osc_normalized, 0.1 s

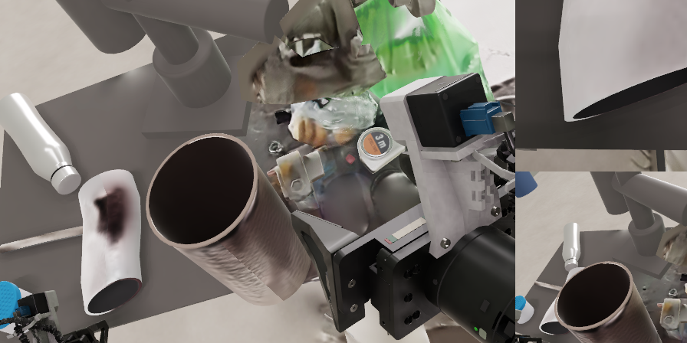R 180 -107 486, 61 74 -28, 65 -67 -36, 94. L 117 367 79, 68 20 -70, 37 -92 9, 48. Camera 19 -172 846, 42 34 -84, 16 -94 -30

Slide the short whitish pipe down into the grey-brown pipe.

[0.000, 0.000, 0.000, 0.000, 0.000, 0.000, -1.00, 0.000, 0.000, 0.000, 0.000, 0.000, 0.000, -0.01]
